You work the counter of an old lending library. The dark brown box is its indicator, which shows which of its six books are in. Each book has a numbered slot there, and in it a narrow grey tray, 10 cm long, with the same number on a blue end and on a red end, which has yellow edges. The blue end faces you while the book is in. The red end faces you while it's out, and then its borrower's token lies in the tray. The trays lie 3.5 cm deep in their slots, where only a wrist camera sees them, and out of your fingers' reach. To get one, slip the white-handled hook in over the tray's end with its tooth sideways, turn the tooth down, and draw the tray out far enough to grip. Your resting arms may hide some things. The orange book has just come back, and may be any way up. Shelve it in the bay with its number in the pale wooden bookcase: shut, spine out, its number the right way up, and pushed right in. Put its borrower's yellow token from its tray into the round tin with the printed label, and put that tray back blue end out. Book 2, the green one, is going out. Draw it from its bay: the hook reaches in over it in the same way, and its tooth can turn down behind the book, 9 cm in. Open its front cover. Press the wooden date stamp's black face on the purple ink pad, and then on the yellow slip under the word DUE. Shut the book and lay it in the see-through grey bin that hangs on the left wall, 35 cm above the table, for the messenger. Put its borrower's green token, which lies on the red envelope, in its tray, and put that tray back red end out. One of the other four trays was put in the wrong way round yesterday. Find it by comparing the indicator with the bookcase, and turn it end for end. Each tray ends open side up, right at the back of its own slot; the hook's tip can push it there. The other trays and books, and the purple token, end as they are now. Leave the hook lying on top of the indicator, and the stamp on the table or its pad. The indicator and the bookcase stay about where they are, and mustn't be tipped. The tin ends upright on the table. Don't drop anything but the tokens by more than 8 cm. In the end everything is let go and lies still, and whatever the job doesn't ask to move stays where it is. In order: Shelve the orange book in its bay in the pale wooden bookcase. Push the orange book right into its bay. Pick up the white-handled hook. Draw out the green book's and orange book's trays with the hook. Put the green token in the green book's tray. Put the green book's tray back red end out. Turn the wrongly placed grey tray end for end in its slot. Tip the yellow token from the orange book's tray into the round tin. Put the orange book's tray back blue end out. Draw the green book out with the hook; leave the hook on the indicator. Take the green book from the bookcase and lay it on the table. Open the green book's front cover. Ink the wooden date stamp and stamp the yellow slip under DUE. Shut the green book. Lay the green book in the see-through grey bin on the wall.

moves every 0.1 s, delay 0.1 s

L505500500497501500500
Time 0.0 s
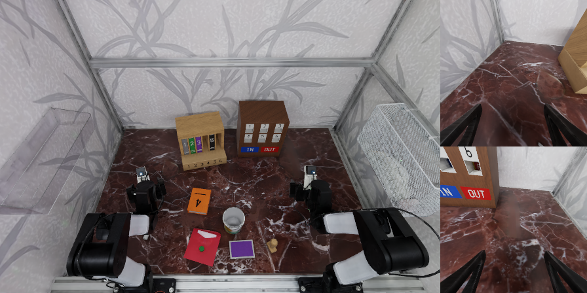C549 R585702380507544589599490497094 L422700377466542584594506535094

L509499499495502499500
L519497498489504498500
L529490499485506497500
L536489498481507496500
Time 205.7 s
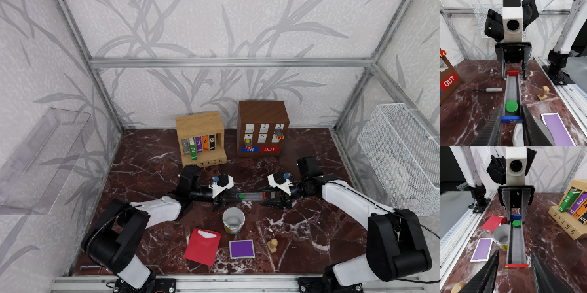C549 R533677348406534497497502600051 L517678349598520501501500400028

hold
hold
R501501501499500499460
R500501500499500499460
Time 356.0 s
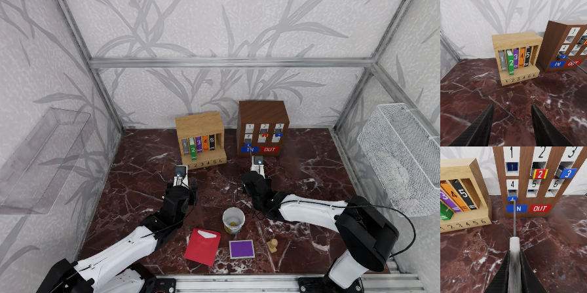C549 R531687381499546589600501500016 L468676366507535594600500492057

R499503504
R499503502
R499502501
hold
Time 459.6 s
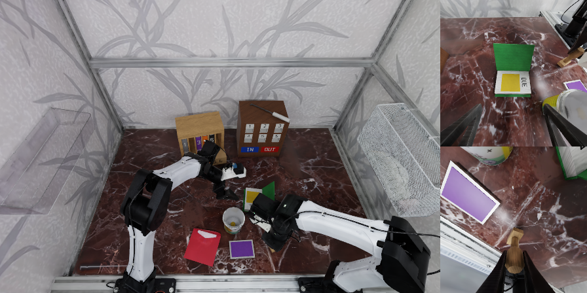C549 R544699318500600499569501572026 L516693368577563490491494401094

R504475498 L481475504490476518500
R505484497 L479478501489476519500
R499489495500497500490 L477479499489475519500
R492489494501495501490 L474479498489474518500
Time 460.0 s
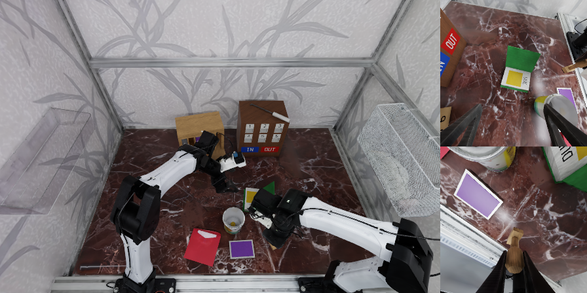C549 R545695317502600498569501572026 L512682369569572500513487402094

R478488491502488502490 L472478496490472517500
R468488488502484502490 L470476495491472517500
R464490487501481501490 L469481495492471516500
R465492487501481501490 L468486495493471516500
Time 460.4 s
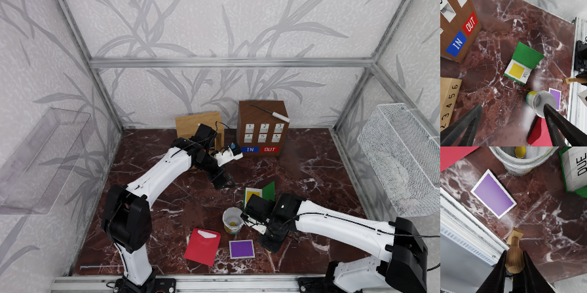C549 R536694312501600499556501583026 L506673368559580510538484409094

R474492491501486501490 L467501496494470515500
R482492495501491502490 L468511499495470514500
R490493499501496501490 L468520500496469513500
R495493502 L468525502497469513500
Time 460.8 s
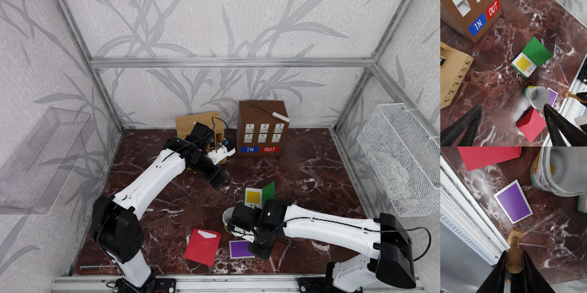C549 R530693309501600499545501589026 L497672365546587519562484423094

R496494502 L468524504500469512500
R497494502 L469521507502469510500
R498494502 L469518507504468509500
R498494502 L469516508506469508500
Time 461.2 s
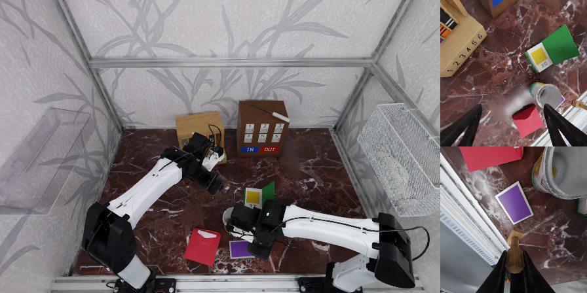C549 R529693309501600499545501589026 L489679363532591527581488443094

R498494502 L477511508506476507500
R498494502 L479509509506478506500
R498494502 L481508509506480505500
R498495502 L479510507506481505500
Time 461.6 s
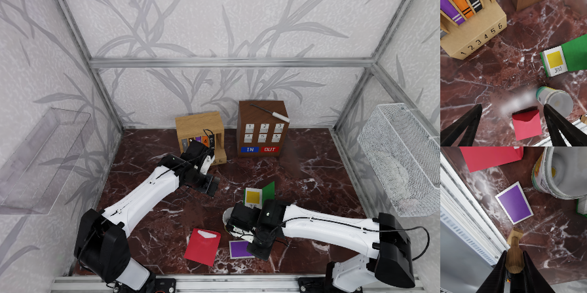C549 R529693310500600499545501589026 L484681363523591533591492458094

R499497501 L481508506505484505500
L484506506505486505500
L485505507505487505500
L485506505505487505500
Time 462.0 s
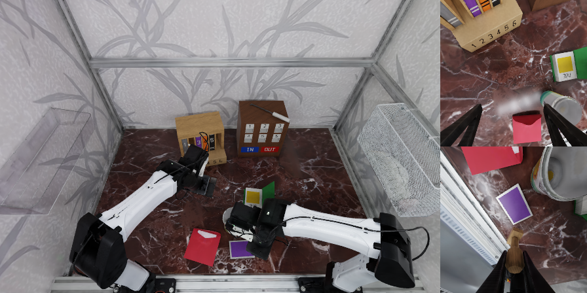C549 R529692310500600499545501590026 L480683363517591538596494471094

L485507504505487505500
L487505505505490505500
L489504505504492505500
L490503506504493504500
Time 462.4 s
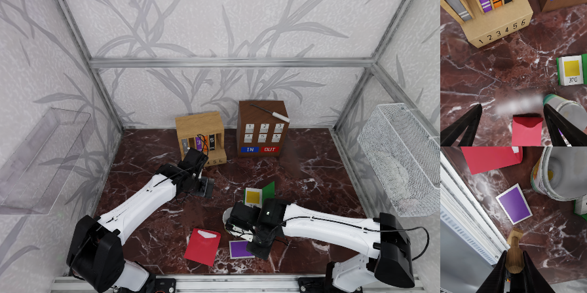C549 R529692310500600500545500590026 L478684362513590541598496478094

L491503505503494504500
L491503505503495504500
L492503505503496504500
L492503505503496505500
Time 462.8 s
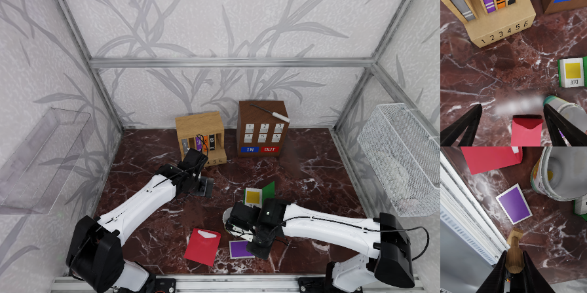C549 R529692310500600500545500590026 L477684362513590542598496480094

L492503505503496505500
L492503505503496505500
L493503504503496504500
L493503504502497504500
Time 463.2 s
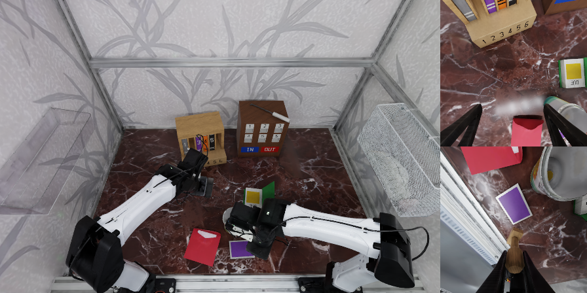C549 R529692310500600500545500590026 L477684362512590542598496481094

L493503504502497504500
L493502504502497504500
L493502504502497504500
L493503504502497504500
L493503504502497504500
L493502504502497504500
L493502504502497504500
L493503504502497504500
L493503504502497504500
L493503504502497504500
L493502504502497504500
L493502504502497504500
L494503504502497504500
L495503504502497504500
L495503503502498504500
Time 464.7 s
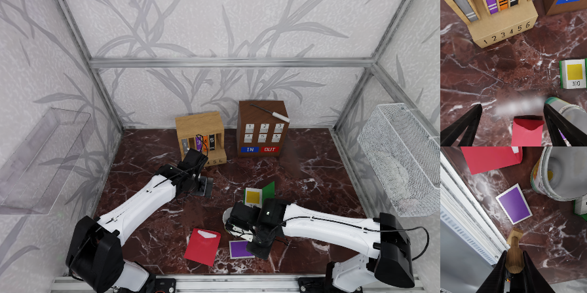C549 R529692310500600500545500590026 L477684363511590543598497482094

L495503503502498503500
L495503503502498503500
L496503503501498503500
L496502503502498503500
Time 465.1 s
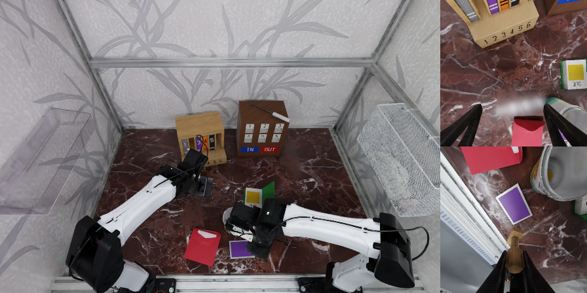C549 R529692310500600500545500590026 L476685363511590543598497482094

L496501503502498503500
R496501503 L496501503502498503500
R491502505 L496502503501498503500
R481505510 L496502503501498503500
R473507515 L496502503501498503500
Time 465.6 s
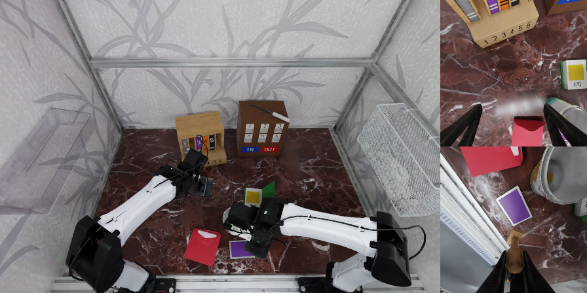C549 R527692311501600499545500590026 L476685363511590543598497482094

R471511516 L496502503501498503500
R472513516 L496501503501498503500
R481516512 L496502503501498503500
R487518509501499503490 L497502502
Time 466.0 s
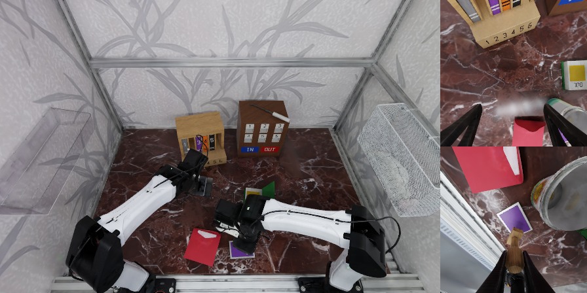C549 R518696314502600499544500590026 L476684363509590544598498483094

R492517506501499503490 L498502501
R496517504 L499502501
R500515502 L499502501
R502512501 L499502501
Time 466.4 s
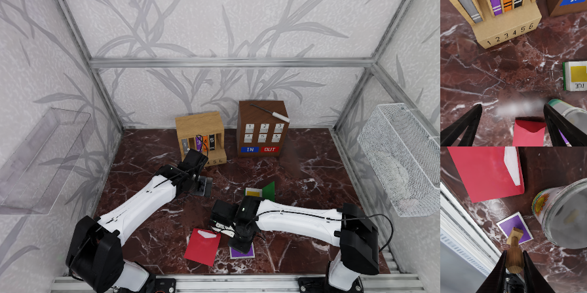C549 R516699316500600500544500590026 L476684363509589544599499483094

R502509501 L499502501
R502507501 L499502501
R503507501 L499502501
R504507501 L500502501
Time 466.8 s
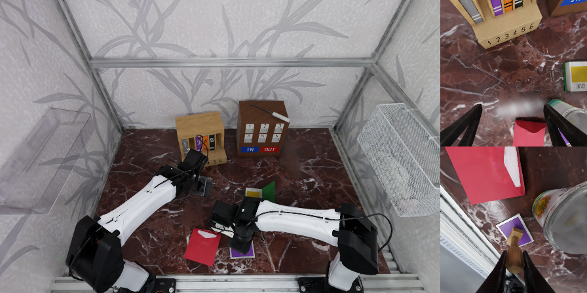C549 R515700316499600500544500590026 L475684363508589544599500484094

R504508500 L500502501
R504509500 L500502500
R507514499498500498490 L500502500
R508516499498500497490 L500502500
